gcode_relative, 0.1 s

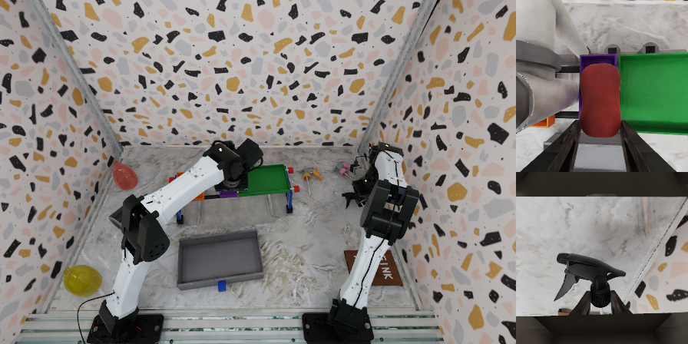R 406 -470 73, -2 -1 -100, 24 -97 0, 29. L 397 20 187, 46 13 -88, 10 -99 -9, 50. Camera -128 -58 873, 64 -2 -77, -1 -100 1

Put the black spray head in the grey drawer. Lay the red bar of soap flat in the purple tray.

T1 G91 G1 X0.0 Y0.0 Z0.0 A0.0 B0.0 C0.0 S0.0
T2 G91 G1 X-0.4 Y2.6 Z-5.7 A0.4 B0.4 C-0.5 S33.9
